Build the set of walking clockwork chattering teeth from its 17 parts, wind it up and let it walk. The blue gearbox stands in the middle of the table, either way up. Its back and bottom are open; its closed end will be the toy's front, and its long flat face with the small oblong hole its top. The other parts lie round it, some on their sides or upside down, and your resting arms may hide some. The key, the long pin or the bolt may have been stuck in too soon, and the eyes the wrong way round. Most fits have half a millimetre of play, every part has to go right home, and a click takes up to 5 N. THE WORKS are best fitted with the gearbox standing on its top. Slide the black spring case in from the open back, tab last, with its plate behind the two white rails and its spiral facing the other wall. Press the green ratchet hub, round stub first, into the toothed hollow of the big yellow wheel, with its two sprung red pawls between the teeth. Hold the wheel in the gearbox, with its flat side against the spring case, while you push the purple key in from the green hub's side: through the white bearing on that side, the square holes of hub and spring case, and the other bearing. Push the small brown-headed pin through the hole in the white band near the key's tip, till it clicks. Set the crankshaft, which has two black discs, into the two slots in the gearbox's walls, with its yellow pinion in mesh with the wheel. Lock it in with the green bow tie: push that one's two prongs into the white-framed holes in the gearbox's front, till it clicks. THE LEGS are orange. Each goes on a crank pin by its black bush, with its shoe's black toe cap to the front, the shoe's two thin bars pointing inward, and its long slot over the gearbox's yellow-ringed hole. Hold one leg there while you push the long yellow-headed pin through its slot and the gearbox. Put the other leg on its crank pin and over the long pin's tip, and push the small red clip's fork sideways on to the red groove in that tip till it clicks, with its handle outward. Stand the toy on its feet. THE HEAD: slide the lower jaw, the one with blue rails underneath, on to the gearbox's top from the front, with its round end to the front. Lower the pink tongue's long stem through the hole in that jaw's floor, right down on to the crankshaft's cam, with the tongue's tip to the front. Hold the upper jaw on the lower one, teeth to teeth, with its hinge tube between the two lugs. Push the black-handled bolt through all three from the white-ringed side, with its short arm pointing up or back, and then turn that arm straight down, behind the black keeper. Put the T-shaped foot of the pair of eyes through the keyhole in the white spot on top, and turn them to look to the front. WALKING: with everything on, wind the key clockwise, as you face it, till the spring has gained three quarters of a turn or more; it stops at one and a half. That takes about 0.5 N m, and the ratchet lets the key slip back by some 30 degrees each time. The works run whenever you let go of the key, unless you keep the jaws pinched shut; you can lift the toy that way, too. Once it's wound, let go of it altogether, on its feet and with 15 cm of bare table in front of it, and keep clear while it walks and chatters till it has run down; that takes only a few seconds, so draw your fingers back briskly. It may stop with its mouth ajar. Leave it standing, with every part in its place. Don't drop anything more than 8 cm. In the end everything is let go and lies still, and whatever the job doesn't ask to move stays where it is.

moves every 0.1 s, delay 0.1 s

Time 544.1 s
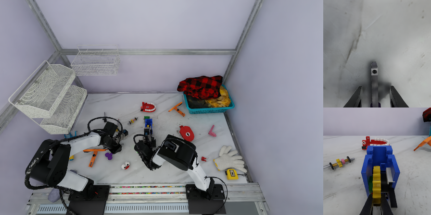C552 R479713361496526596600500504011 L432724338515598515573499432038

hold
L500499500500499500462
L500499500500499500462
L500499500500499500483
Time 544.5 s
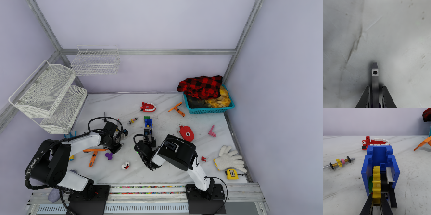C552 R479713361496526596600500504011 L432724339515598515573499432012

L500499500500499500493
L500499500500500500493
L500499500500500500493
hold
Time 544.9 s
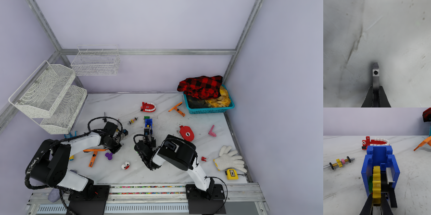C552 R479713361496526596600500504011 L432724339515598515574499433007

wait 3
L500489500
L500479500
L501466502
L502455505
L503448507502501499493
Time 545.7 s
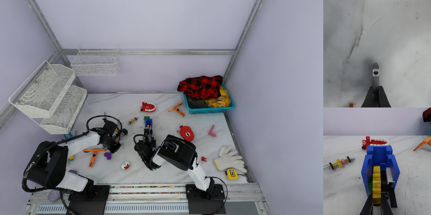C552 R479713361496526596600500504011 L432720339514598514574499432007

L501447504500502500493
L502446504498503500493
L502445505498504501493
L505460509498507501493
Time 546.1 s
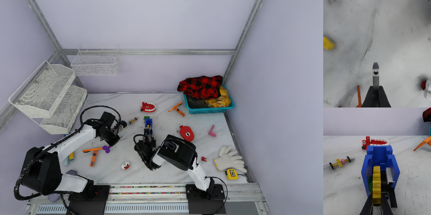C552 R479713361496526596600500504011 L433703343515597517574500432007

L506478512497509501493
L506511511495509501493
L506531510496508501493
L506531509498507499493
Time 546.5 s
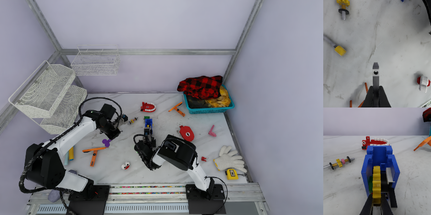C552 R479713361496526596600500504011 L435698347514598514570500429007

L506534510501506498493
L507536512502505497493
L506531510503504497493
L506529510503504497493
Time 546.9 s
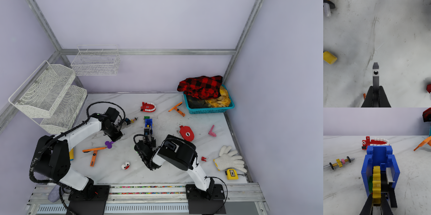C552 R479713361496526596600500504011 L435709348513599510567499426007

L506524511504504497493
L506523510503503497493
L505521508502503498493
L504514506502503498493
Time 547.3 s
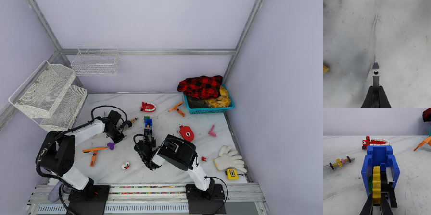C552 R479713361496526596600500504011 L436717350514598511566499425007

L503511505502503498493
L503511503501502498493
L502513502
L502514501
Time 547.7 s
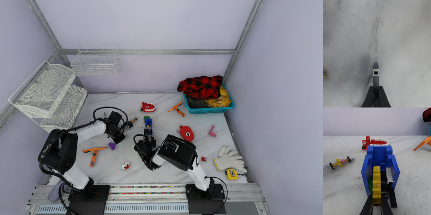C552 R479713361496526596600500504011 L437720351514598513566500425007

L502513500
L502512501501502498493
L501510500501502498493
L502508501
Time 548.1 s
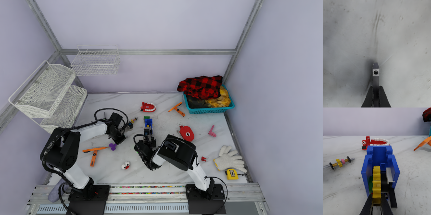C552 R479713361496526596600500504011 L437723351514598512566500425007

L502505501
L502504501
L501504500
L501504500
